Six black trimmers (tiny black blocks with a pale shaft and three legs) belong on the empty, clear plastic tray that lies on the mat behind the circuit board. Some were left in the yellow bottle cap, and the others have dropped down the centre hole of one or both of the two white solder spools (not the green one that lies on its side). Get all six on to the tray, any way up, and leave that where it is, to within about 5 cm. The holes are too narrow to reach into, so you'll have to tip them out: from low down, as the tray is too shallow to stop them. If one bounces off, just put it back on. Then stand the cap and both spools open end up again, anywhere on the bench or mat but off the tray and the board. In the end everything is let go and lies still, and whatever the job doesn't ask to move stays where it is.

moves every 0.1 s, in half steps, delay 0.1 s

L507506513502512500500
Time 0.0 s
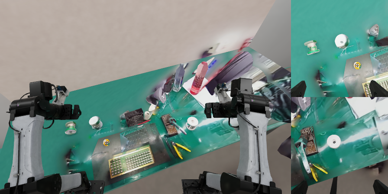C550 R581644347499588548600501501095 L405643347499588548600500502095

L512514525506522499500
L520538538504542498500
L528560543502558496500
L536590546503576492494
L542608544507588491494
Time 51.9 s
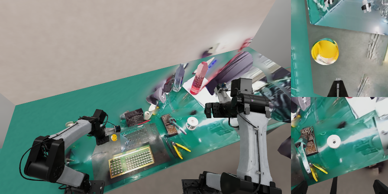C550 R581644347499588548600501501095 L436711340514599506533501406005

L502496504
L502496504
L502496504
L502496504
L502496504
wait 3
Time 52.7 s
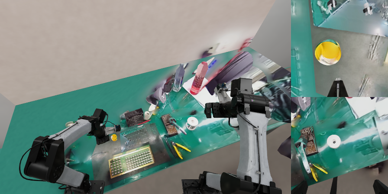C550 R581644347499588548600501501095 L436710341515599506533501406005

hold
L502498498498494504500
L504492498495488506500
L527484515499480506500
L543480530504474504500
L576486542506472503500
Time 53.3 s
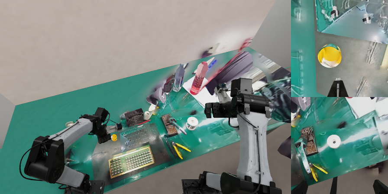C550 R581644347499588548600501501095 L441706343515599509538503407005

L596500544506470501500
L598526530502472500500
L588546521500476500500
L559558512498480500500
L539562510498486500500
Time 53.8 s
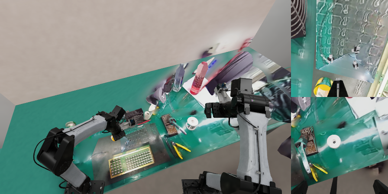C550 R581644347499588548600501501095 L461709346515598510546502411005

L517554512502490502500
L503550506502496502500
L492544499
L486540495497500506500
L485532492495498508500
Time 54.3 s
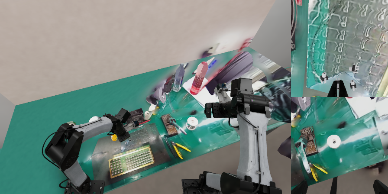C550 R581644347499588548600501501095 L464714347516598511549502413005

L485530490493498507500
L485528490493500507500
L485526490495500508500
L485526490495500508514
L485524490495500508510
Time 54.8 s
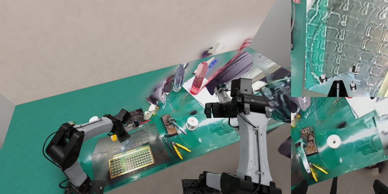C550 R581644347499588548600501501095 L464715347516598511549502413009

L485524490495500508505
L485524490495500508500
L485526490495500508500
L485524490495500508500
L485522492495500508500
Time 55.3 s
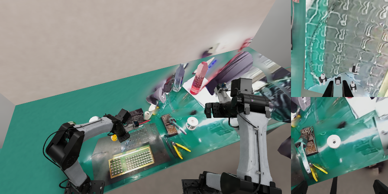C550 R581644347499588548600501501095 L464715347516598510549501413015

L486520495497500506500
L486520495497500506500
L486520495497500506500
L486518495497500506500
L488518495497500506500
L490514497
L492512499
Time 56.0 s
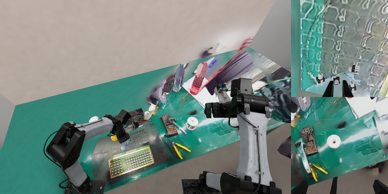C550 R581644347499588548600501501095 L463717346515599509549501413015

L492510499
L492510499
L492510499
L492510499
L492510499
L492510499
L492510499
L494508499
L498504500
hold
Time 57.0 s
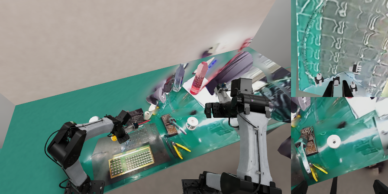C550 R581644347499588548600501501095 L462718345513599508549501413015

hold
R496502520506492503500 L496494496498500502500
R492506541512484503500 L493490491496500504500
R489524569518470506500 L491476489494502501500
R487542587520460506500 L491462489494502501500
R490570605525448509500 L485438492496498498506
R490584618533440509500 L478418498499494494506
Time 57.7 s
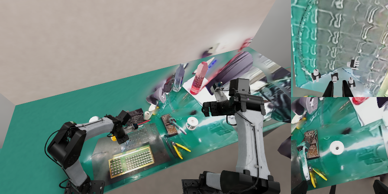C550 R580651357488585552599504516095 L461717343510599504549499413017

R489602611541432510500 L457404504505482488521
R487608607549428509500 L441404504507472487518
R486610581555428509500 L421420504509460489535
R486606563559432510500 L409438503509450491526
R485592535557442510500 L408460499509446493534
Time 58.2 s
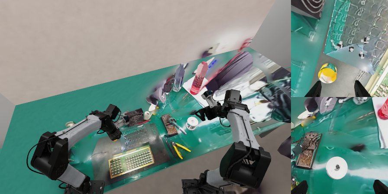C550 R579680370461573555586508551095 L448701347514598514565502424063

R482578518551450509500 L414472500509446493521
R481548508541464508500 L436480498507458495519
R484528502531474507500 L454484497507468495509
R488514499518484506500 L476486498504482496506
R493510493506492505500 L488488497504490496500
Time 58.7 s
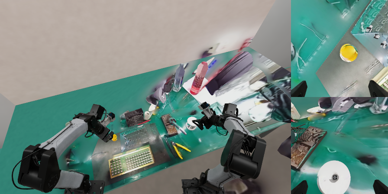C550 R578693370447561559574500567095 L434699345511598519582501443093

R495510493499496506500 L496486502504494496500
R493510491497498506500 L498488502504496496500
R493510491497498506500 L498486502504496496500
R493510491497498506500 L498486502504496496500
R495508493499498506500 L500488502504496496500
R495508493499498506500 L500486502504496496500
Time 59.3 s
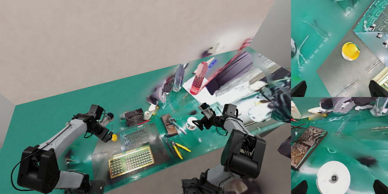C550 R578693370447561559574499568095 L434699345511598519583501444093

R495508493497498506500 L500486500504498496500
R493506493497498508500 L500486500504498496500
R493506491497498508500 L500486502504498496500
R493506493497498508500 L500486502504498496500
R493506493497498508500 L500486500504498496500
R495506493497498508500 L500486500504498496500
R495506493497498508500 L500486500504498496500
R493506493497498506500 L500486500504498496500
R493506491497498508500 L500488500504498496500
R493506493497498508500 L500490500
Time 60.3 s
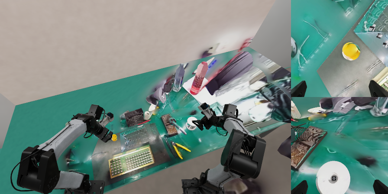C550 R578693370447561559574499568095 L434698346511597520583502444093

R493506493497498508500 L502494500
R493506493497498506500
R493506493497498508500
R493506493497498508500
R493506493497498506500
R493506491497498508500
R495506493497498508500
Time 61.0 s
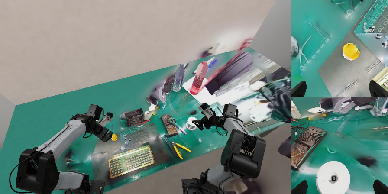C550 R578693370447561559574499568095 L434698346512597521583502444093

R493506493497498506500
R493506493497498506500
R492504501507496511500
R491500509515496515500
R491504513522496520500
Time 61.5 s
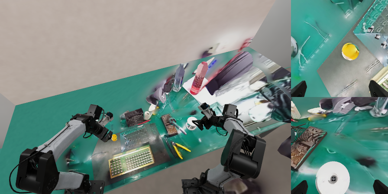C550 R578693371446559561573497568095 L434698345513597521583501445093

R490508515528496525500
R487514511531496529500
R485514509535496532500
R483512506535494532500
R483506506535494530500
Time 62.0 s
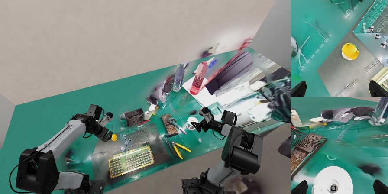C550 R575699371439541568574499567095 L434698345513597521583501445093

R485500507534492525500
R487498505532494523500
R490496503528494521500
R490498499524494518500
R492494499521494514500
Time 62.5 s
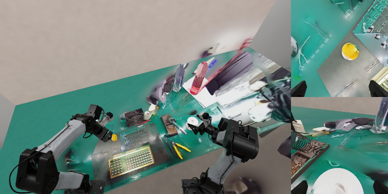C550 R573704372434523571573500568095 L434698345513597521583501445093

R494494499517496512500
R494494497513496509500
R494500495511498509500
R494504495507498509500
R495508493505498509500
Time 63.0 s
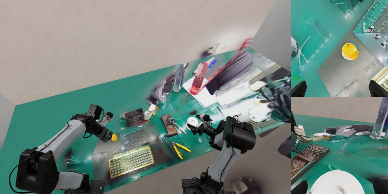C550 R573705372433514573573499568095 L434698345513597521583501445093

R495506493503498506500
R495506493501498506500
R495508491
R495512491495498506500
R495512491495498506500
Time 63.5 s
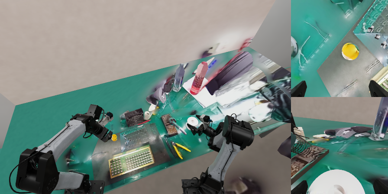C550 R573706373433511573573499568095 L434698345513597521583501445093

R495510491496498504500
R495510491496498504500
R495510491496498504500
R495510491496498504500
R495510491496498504500
R495510491496498504500
R495510491496498504500
R495510491496498504500
R497508494
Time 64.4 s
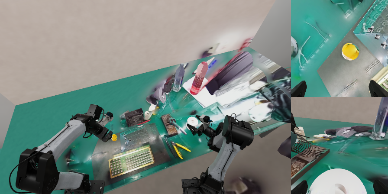C550 R572706372432511573573500568095 L434698346513597521583501445093

R498504496
hold
hold
hold
hold
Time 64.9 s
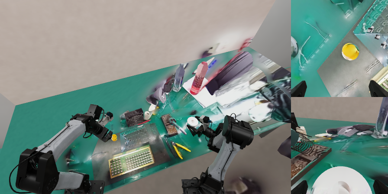C550 R572707371432511572573501569095 L434698346513597521583501445093

R502498500500500500460
R502498500500500500460
R500500500500500500460
R500500502500500500460
R500500502500500500460
